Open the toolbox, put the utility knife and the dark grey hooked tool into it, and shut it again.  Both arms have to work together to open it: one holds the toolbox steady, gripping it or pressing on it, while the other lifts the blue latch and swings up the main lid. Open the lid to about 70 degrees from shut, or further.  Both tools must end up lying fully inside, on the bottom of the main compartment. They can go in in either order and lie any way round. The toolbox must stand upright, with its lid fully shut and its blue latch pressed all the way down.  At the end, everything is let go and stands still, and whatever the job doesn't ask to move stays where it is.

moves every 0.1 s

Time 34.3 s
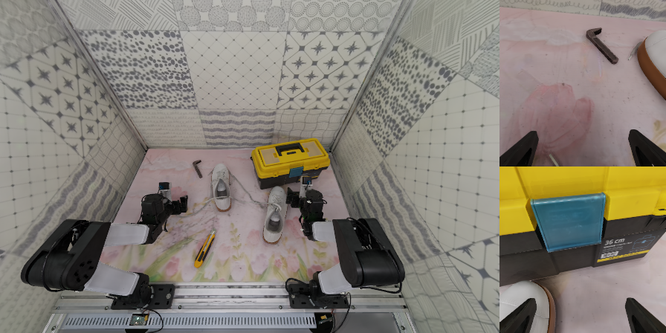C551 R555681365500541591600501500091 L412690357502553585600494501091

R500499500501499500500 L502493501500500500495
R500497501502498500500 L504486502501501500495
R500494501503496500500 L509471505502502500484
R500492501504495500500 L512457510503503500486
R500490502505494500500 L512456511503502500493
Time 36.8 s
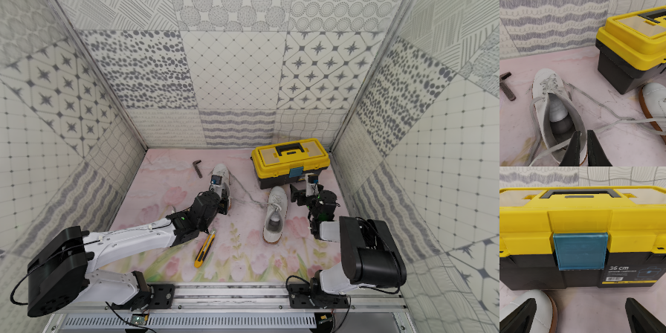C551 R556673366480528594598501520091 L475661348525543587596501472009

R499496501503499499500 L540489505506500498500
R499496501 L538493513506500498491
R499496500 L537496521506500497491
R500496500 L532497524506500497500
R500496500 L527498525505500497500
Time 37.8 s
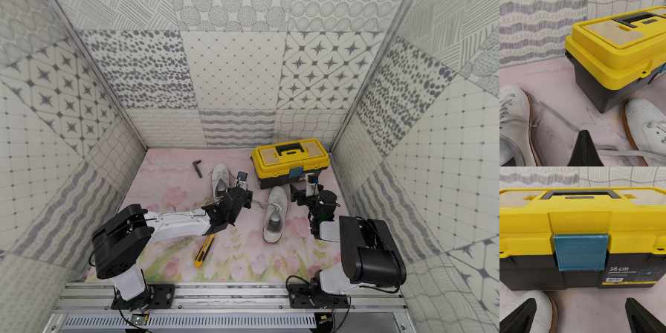C551 R556673366480527594598501520091 L494666358528538588595502469000

R500496500 L511496515503501498500
R499496500 L509496514503501498500
R499496500 L508496513
R499496500 L508495512
R500496500 L509496512
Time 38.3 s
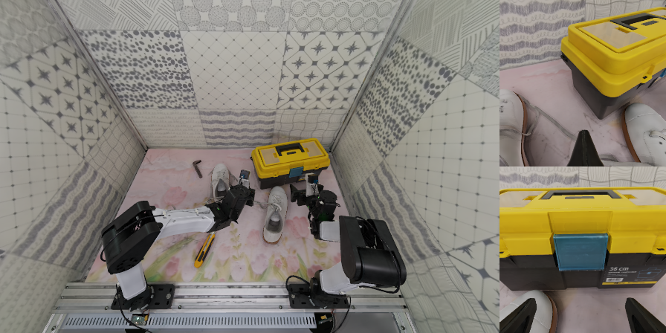C551 R556673366480527594598501520091 L497667361528537588595501469000

R500496500 L509496511
R500497500 L506496510
R499497500 L504495508
R499498500 L503494507
R499498500 L503494506
R500498500 L503494506
L503494506
L503494506
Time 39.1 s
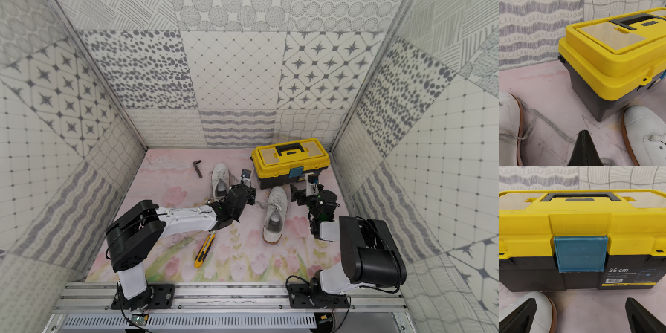C551 R556672367480526594598501520091 L498667362529537588595501469000

L503494506
L502495505
L501498503
hold
hold
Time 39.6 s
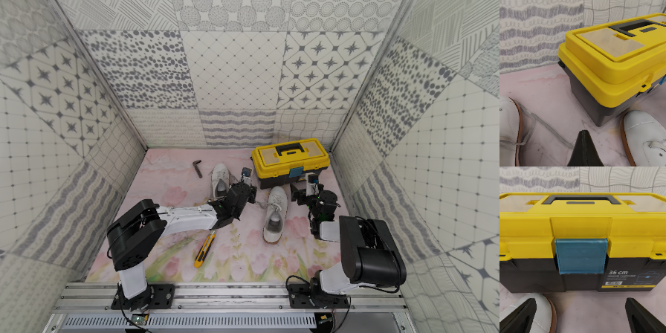C551 R556672367480525595598500521091 L498666364529535589595501469000

hold
hold
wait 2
R498503507 L502503505
R497506514 L503506510
R496507523 L506512518
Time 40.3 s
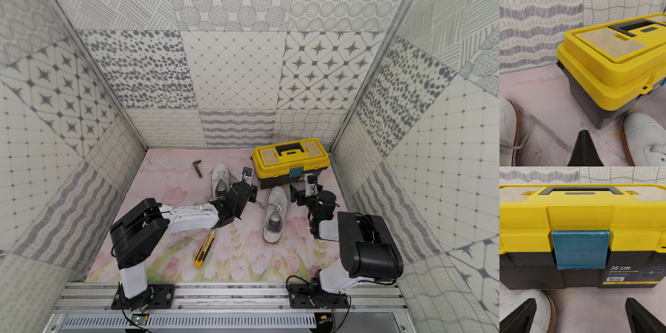C551 R556675368479528594598501521091 L499667366529535589595501469000

R496501529 L506516521
R496494527504500500500 L506514518
R497492523504501500500 L507510515500500501500
R498492519503502500500 L508505512
R497492517 L508503511
